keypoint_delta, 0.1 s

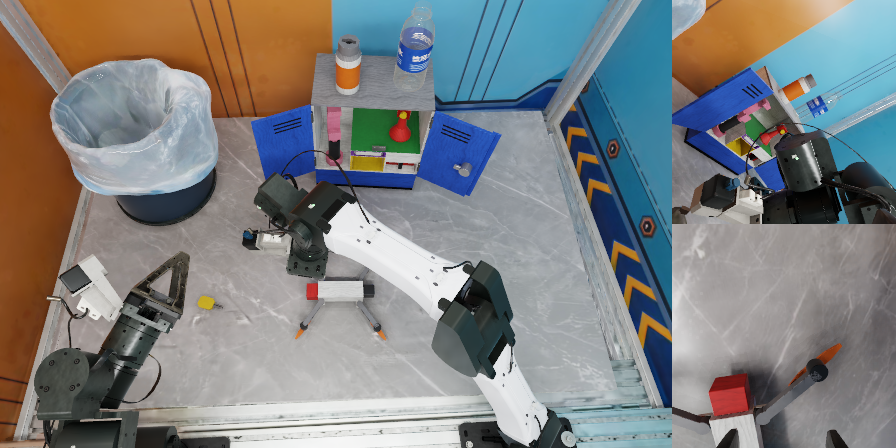R -56 753 321, -14 98 12, 10 -11 99, 43. L -225 565 233, 38 -6 92, 44 -86 -25, 93. Camera 860, 0 88 47, 100 0 0

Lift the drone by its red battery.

R495505486526498467518511478 L500500500498504501502496499
